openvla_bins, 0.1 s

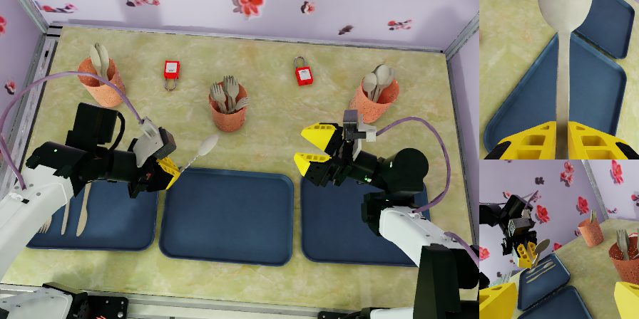R 124 -27 713, -93 -35 7, 30 -64 71, 72. L -134 28 752, 78 15 60, 35 70 -63, 8. Camera 879, 1 -34 -94

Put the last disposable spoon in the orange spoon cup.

121 122 133 133 127 126 198 136 124 125 132 139 135 0
